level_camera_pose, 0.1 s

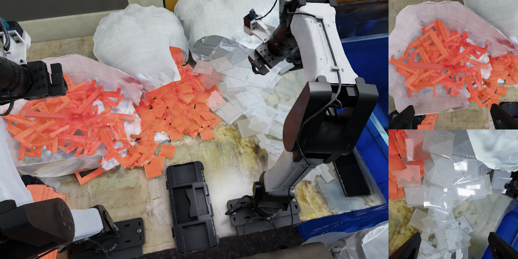R 205 520 519, -5 94 34, 78 -18 60, 84. L -336 429 346, -10 88 47, 98 1 20, 95. Camera 739, 0 87 50, 100 0 0
R551630380495594534578482560084 L416607336490588547598501520095

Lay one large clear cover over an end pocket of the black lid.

R554638386498596529564479574084
